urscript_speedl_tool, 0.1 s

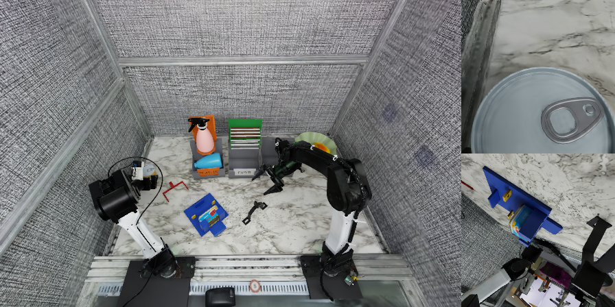R 118 719 443, -76 59 -29, 63 52 -58, 78. L -444 818 563, 5 52 85, 100 -2 -5, 93. Camera 856, -1 75 66, 100 2 0

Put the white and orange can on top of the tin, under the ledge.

speedl(in_tool([0.000, 0.000, 0.000, 0.00, 0.00, 0.00]), a=5) # right
rq_move(42) # right
speedl(in_tool([0.006, -0.005, 0.028, 0.00, 0.00, 0.00]), a=5) # left
rq_move(1) # left
